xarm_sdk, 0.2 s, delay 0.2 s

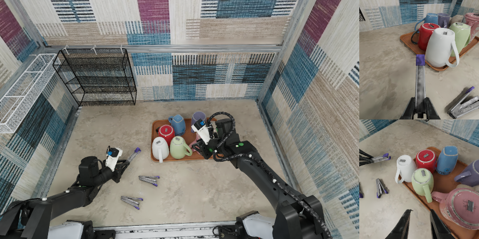R 312 -135 186, 49 60 -63, 71 -70 -11, 29. L 294 186 77, 68 -58 -45, -62 -78 8, 16. Camera -123 -58 883, 64 -1 -77, -3 -100 -2
right.set_servo_cartesian([311.9, -134.5, 185.6, -170.0, -50.0, 37.7])
right.set_gripper_position(263)
left.set_servo_cartesian([293.9, 186.0, 76.8, 170.4, -63.0, -29.5])
left.set_gripper_position(147)

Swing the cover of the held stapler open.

right.set_servo_cartesian([270.8, -94.6, 197.5, -172.9, -66.3, 59.5])
right.set_gripper_position(268)
left.set_servo_cartesian([252.6, 136.9, 117.0, 169.2, -65.5, -52.2])
left.set_gripper_position(0)
